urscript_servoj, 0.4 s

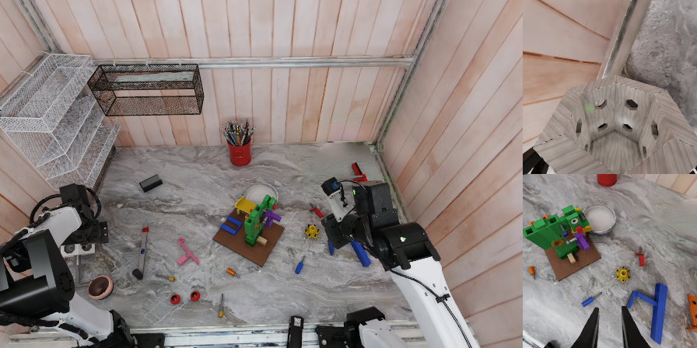R joints 13 48 62 -58 -10 -12, 232 -230 240, 60 31 -74, 47 -88 1, 19. L joints 23 91 56 -32 -26 8, 283 509 66, 11 54 -84, 35 -81 -47, 107. Camera -115 -55 858, 63 -1 -77, -3 -100 -1
servoj([0.2185, 0.8426, 1.0851, -1.0141, -0.1663, -0.2153]) # right
rq_move(210) # right
servoj([0.3954, 1.5832, 0.9788, -0.5557, -0.4619, 0.1422]) # left
rq_move(2) # left

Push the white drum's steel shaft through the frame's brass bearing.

servoj([0.4100, 1.6084, 0.9603, -0.5096, -0.4389, 0.1590]) # left
rq_move(1) # left
